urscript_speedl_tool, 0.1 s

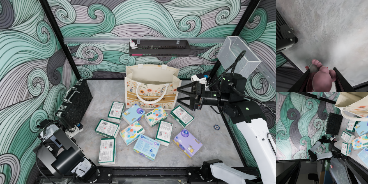R 179 450 357, -94 21 28, 25 96 12, 93. L -405 835 296, 1 98 17, 77 11 -63, 47. Camera 880, 0 77 64, 100 0 0

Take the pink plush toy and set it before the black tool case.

speedl(in_tool([0.000, 0.000, 0.000, 0.00, 0.00, 0.00]), a=5) # right
rq_move(0) # right
speedl(in_tool([-0.007, 0.004, 0.032, 0.00, 0.00, 0.00]), a=5) # left
rq_move(140) # left
